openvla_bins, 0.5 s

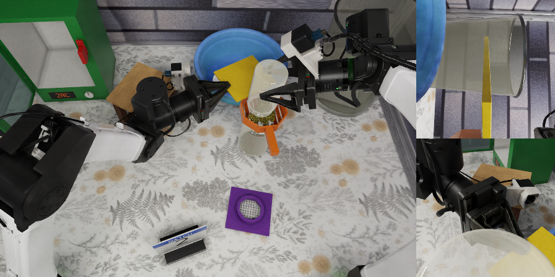R 118 -110 581, -93 3 38, 17 -86 48, 63. L 38 -120 680, 87 -43 26, 0 -51 -86, 4. Camera 709, 2 -49 -87

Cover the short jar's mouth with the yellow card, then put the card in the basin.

128 128 127 129 128 128 108 124 105 139 124 89 110 0
